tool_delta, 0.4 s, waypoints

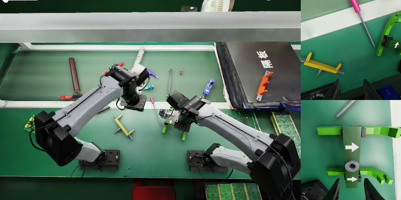R 143 689 156, 1 100 0, 35 -1 94, 40. L -66 619 211, 15 98 -12, 95 -18 -25, 39. Camera 773, -1 92 38, 100 2 0

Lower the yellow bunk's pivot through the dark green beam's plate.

R501500495500500500499 L500500500500500500501
